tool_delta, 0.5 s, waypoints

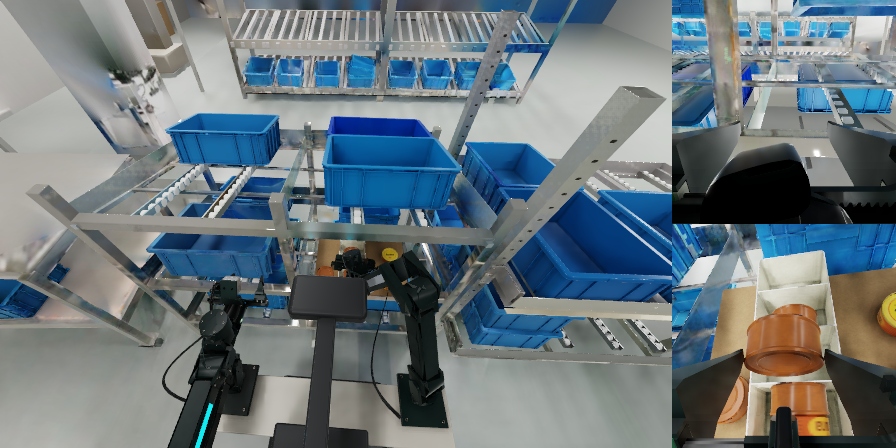R 66 855 547, -5 62 78, 98 16 -7, 72. L -267 692 371, 8 9 99, -100 1 8, 84. Camera 951, 0 76 65, 100 0 0

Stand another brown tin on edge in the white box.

R508504503497506494474
